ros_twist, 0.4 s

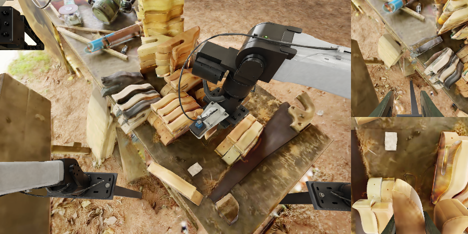R 170 1 134, -10 13 -99, 72 69 2, 33. L 274 458 310, 49 0 -87, 1 -100 0, 38. Camera -41 99 556, 47 4 -88, 4 -100 -2

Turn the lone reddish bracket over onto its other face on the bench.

right_twist: {linear: {x: 0.001, y: 0.003, z: -0.001}, angular: {x: -0.01, y: 0.01, z: 0.00}}
right_gripper: {position: 0.000}
left_twist: {linear: {x: 0.000, y: 0.000, z: 0.000}, angular: {x: 0.00, y: 0.00, z: 0.00}}
left_gripper: {position: 0.037}
